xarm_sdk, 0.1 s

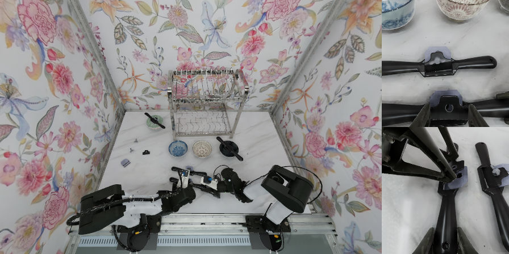R 170 -5 13, 15 84 -53, 99 -16 2, 26. L 186 81 39, 74 -30 -60, -31 -95 9, 44. Camera -113 69 887, 62 -1 -78, 0 -100 1
right.set_servo_cartesian([170.2, -5.2, 13.1, 177.5, -58.3, 82.9])
right.set_gripper_position(239)
left.set_servo_cartesian([186.4, 80.6, 39.1, 171.0, -52.8, -10.9])
left.set_gripper_position(398)

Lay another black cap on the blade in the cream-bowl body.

right.set_servo_cartesian([171.1, -6.2, 11.3, 177.9, -57.9, 82.0])
right.set_gripper_position(0)
left.set_servo_cartesian([183.8, 74.7, 30.0, 169.6, -51.6, -11.8])
left.set_gripper_position(281)
